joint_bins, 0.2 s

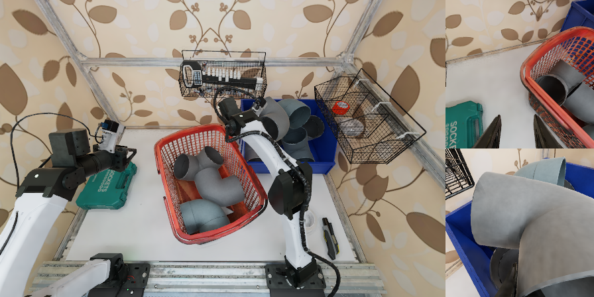R joints 27 125 126 -57 57 56, 516 -199 272, 66 -59 -46, -70 -71 -7, 8. L joints 0 63 69 -42 14 10, 328 265 316, 79 -25 -57, -30 -95 0, 36. Camera -54 -59 799, 63 1 -78, 0 -100 -1

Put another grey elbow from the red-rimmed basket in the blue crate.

128 130 127 135 126 124 0 128 128 128 128 128 128 96
